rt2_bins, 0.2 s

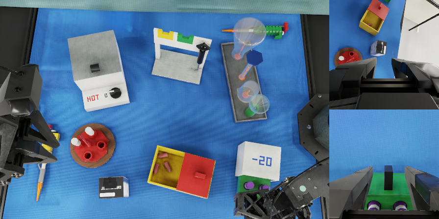R -226 -225 75, -26 4 -96, 13 99 1, 35. L -112 199 296, -24 -57 -79, -90 -18 40, 26. Camera -180 4 819, 27 0 -96, 3 -100 1

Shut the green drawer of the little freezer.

0 141 126 126 128 128 128 120 128 128 128 128 128 128 158
